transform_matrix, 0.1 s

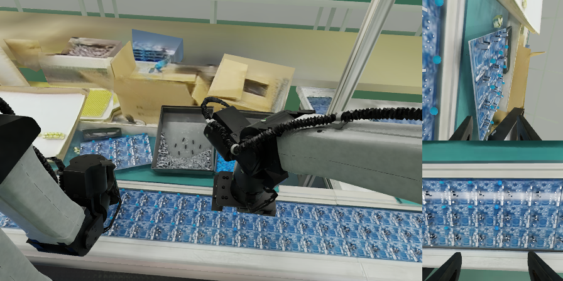R 242 -51 86, 26 4 -96, 1 -100 -4, 69. L 337 279 55, 88 31 -36, 33 14 93, 45. Camera -65 0 527, 75 3 -66, 7 -100 4
right matrix: 0.966 0.013 0.259 0.242 0.002 -0.999 0.041 -0.051 0.259 -0.039 -0.965 0.086; gripper: 0.069
left matrix: -0.342 0.331 0.880 0.337 0.940 0.139 0.313 0.279 -0.019 0.933 -0.358 0.055; gripper: 0.045

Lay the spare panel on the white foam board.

right gripper: 0.070
left matrix: -0.360 0.358 0.862 0.359 0.933 0.142 0.331 0.287 -0.003 0.923 -0.385 0.043
